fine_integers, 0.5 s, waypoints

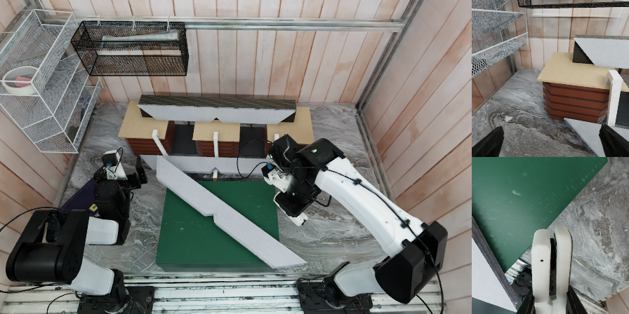R 190 -179 188, 0 0 -100, 64 -77 0, 29. L 376 324 142, 98 16 -11, 16 -99 0, 91. Camera -123 -11 898, 56 -2 -83, -2 -100 1
18963,-17897,18821,-29500,-10719,-16,2917,37591,32356,14222,-22596,-1852,-20209,9080

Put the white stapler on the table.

21784,-25962,10821,-30871,-5429,-1254,1898,37594,32355,14232,-22593,-1853,-20214,9080
